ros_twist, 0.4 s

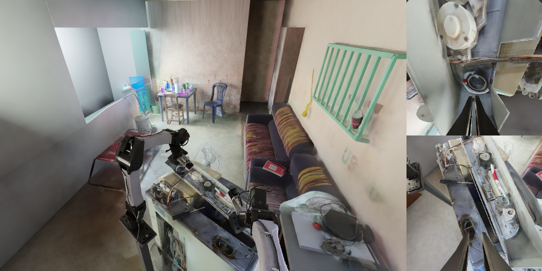R 230 -83 179, 23 64 -73, 93 -37 -2, 22. L 357 372 145, 26 11 -96, -96 5 -26, 7. Camera -233 -323 855, 66 57 -49, 66 -75 0

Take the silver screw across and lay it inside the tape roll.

right_twist: {linear: {x: 0.001, y: -0.001, z: 0.000}, angular: {x: 0.00, y: 0.00, z: 0.00}}
right_gripper: {position: 0.022}
left_twist: {linear: {x: 0.001, y: 0.004, z: 0.001}, angular: {x: 0.03, y: -0.01, z: -0.01}}
left_gripper: {position: 0.000}
